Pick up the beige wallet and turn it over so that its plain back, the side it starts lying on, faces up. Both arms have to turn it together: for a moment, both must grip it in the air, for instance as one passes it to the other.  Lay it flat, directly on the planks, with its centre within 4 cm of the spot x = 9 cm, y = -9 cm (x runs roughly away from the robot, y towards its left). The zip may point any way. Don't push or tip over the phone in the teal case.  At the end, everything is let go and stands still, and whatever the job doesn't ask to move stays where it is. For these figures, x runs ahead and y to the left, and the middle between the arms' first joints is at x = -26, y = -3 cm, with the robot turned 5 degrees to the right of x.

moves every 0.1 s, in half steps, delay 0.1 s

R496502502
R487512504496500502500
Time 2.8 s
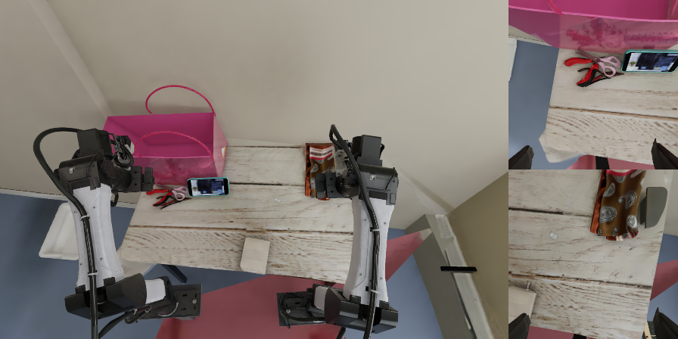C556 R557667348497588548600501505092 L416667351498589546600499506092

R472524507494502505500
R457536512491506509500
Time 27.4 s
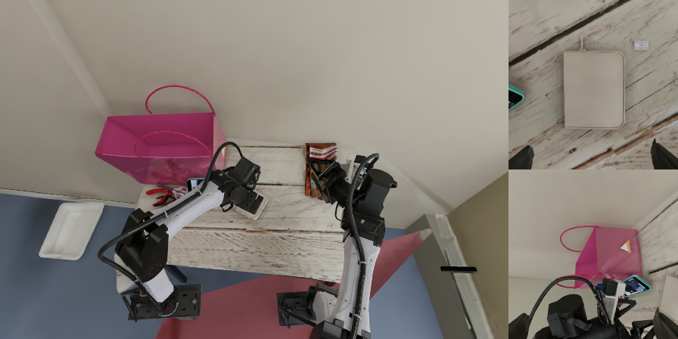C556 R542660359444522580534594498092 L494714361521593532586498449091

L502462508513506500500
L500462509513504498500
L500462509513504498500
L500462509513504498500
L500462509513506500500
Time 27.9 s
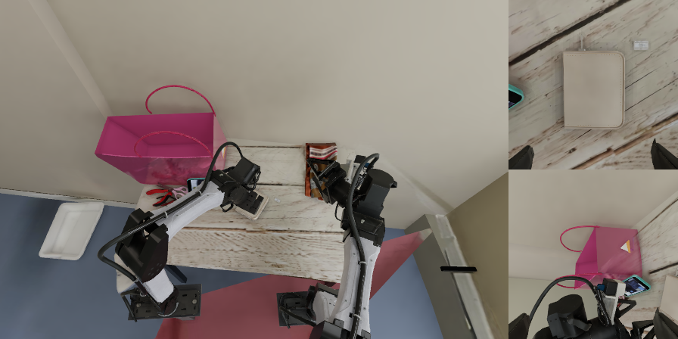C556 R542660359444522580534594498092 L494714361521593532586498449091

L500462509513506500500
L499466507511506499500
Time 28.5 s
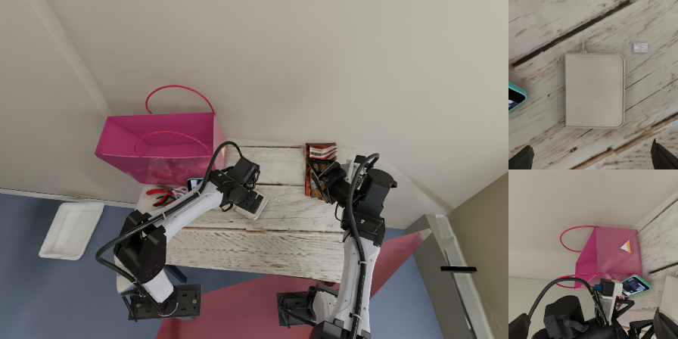C556 R542660359444522580534594498092 L493712361521592533586498449091

L502474508509506500500
L502474508509506500500
L502474508509506500500
L502474508509506500500
L502474508509506500500
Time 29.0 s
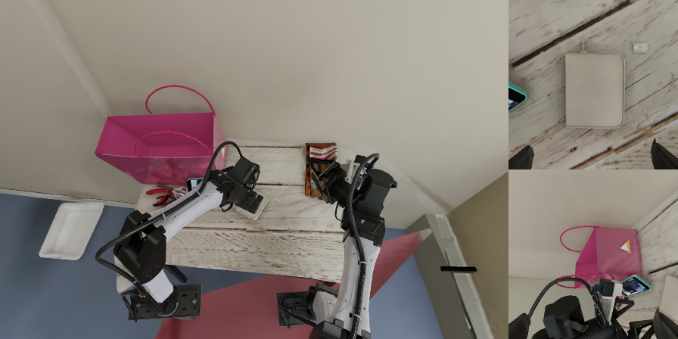C556 R542660359444522580534594498092 L493712361522592533586498449091

L502476508509506500500
L503480505509504500500
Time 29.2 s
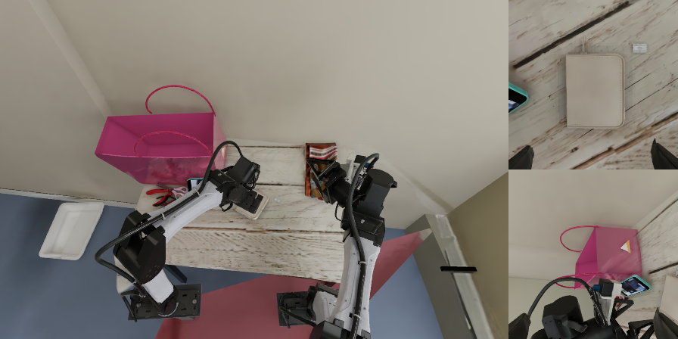C556 R542660359444522580534594498092 L493710361522591534585499448091

L502488504
L501496502
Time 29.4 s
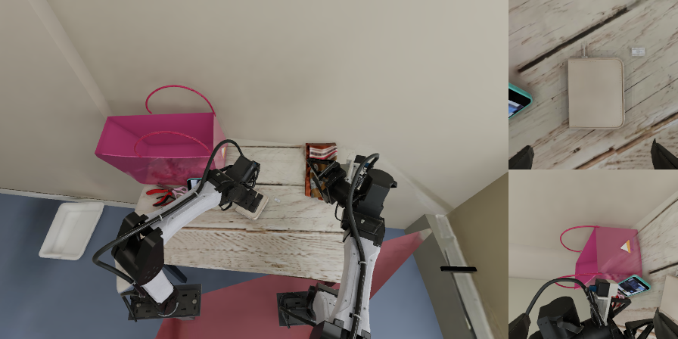C556 R542660359444522580534594498092 L493709362522591536585500447091

hold
hold
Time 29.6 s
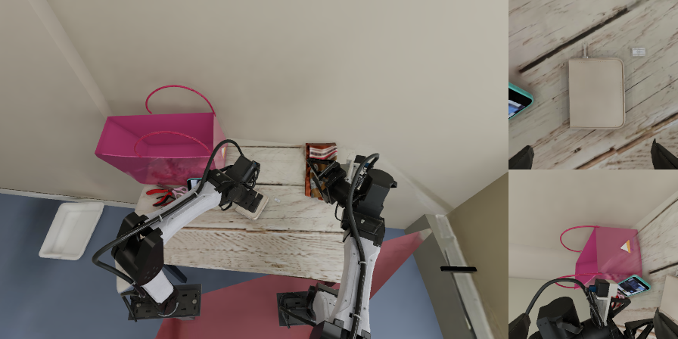C556 R542660359444522580534594498092 L493709362522591536585500447091

hold
L503496501
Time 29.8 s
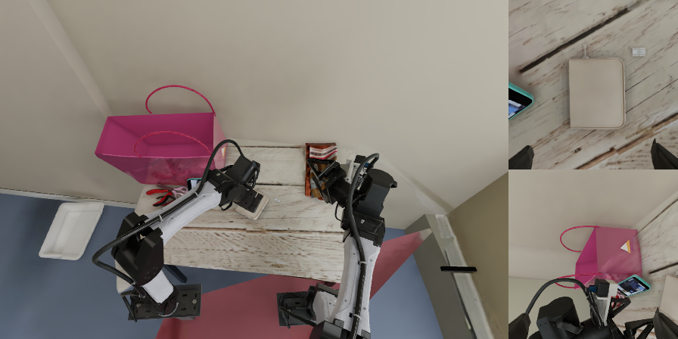C556 R542660359444522580534594498092 L493709362522591536585500447091

hold
hold
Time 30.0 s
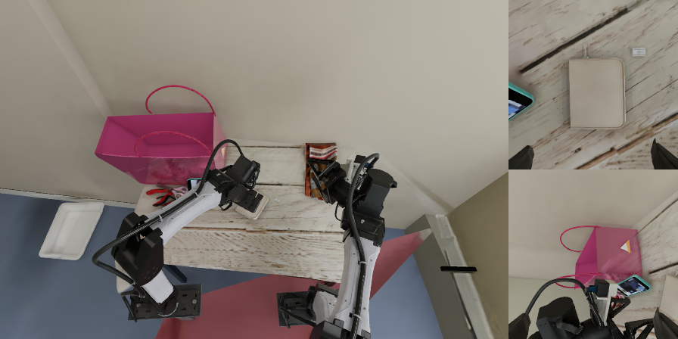C556 R542660359444522580534594498092 L493709362522591536585501447091

hold
hold
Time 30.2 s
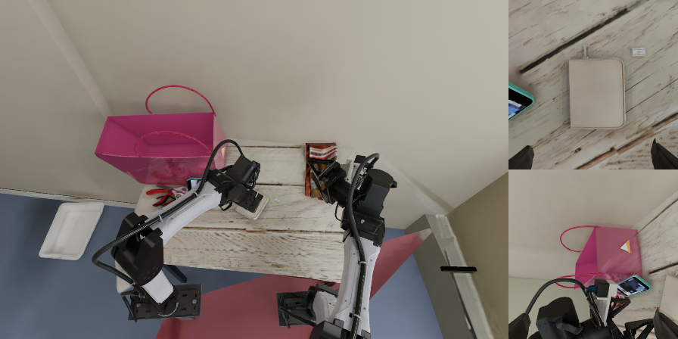C556 R542660359444522580534594498092 L493709362522591536585501447091

hold
hold
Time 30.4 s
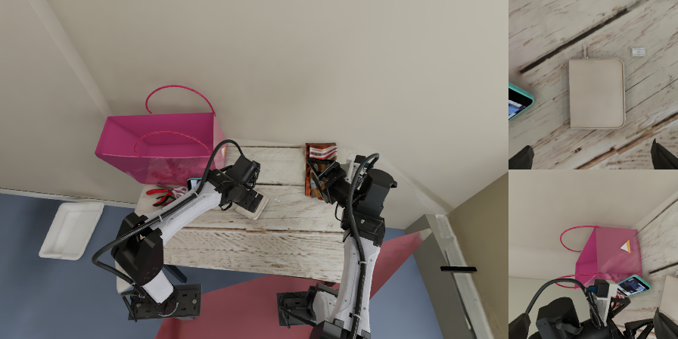C556 R542660359444522580534594498092 L493709362522591536585501447091

hold
hold
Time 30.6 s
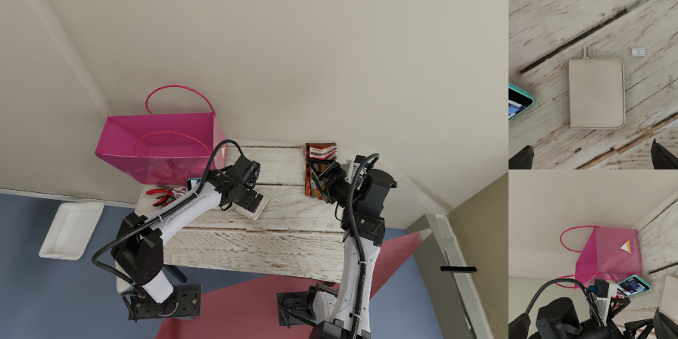C556 R542660359444522580534594498092 L493709361522591536585501447091

done
